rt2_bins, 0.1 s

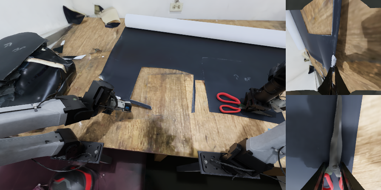R 260 -476 17, -4 1 -100, -96 28 4, 37. L 243 192 63, 69 -9 -72, -70 17 -69, 8. Camera -54 4 553, 55 7 -83, 8 -100 -3

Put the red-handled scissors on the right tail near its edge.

0 128 128 128 128 127 128 255 127 128 126 128 128 128 255
